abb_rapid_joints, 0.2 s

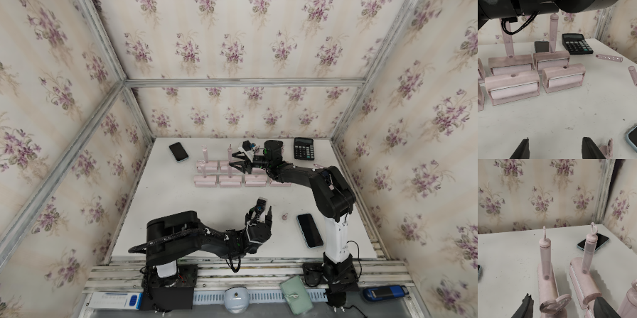R joints 27 119 75 30 -49 -11, 422 65 195, 21 97 -15, 98 -21 1, 50. L joints -77 101 39 40 -51 -21, 222 -61 134, 89 -39 -23, -38 -92 7, 43. Camera -133 56 875, 63 -2 -77, -2 -100 1
T_ROB_R: MoveAbsJ [27.5,119.1,75.4,30.2,-48.5,-10.7], vmax, fine, tool0;
T_ROB_R: g_MoveTo 50.0;
T_ROB_L: MoveAbsJ [-76.7,100.9,39.3,40.3,-50.8,-21.4], vmax, fine, tool0;
T_ROB_L: g_MoveTo 42.7;

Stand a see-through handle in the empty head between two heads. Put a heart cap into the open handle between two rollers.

T_ROB_R: MoveAbsJ [26.9,112.2,73.3,25.2,-47.7,-7.7], vmax, fine, tool0;
T_ROB_L: MoveAbsJ [-80.7,108.8,46.2,31.4,-53.9,-25.8], vmax, fine, tool0;
T_ROB_L: g_MoveTo 42.2;
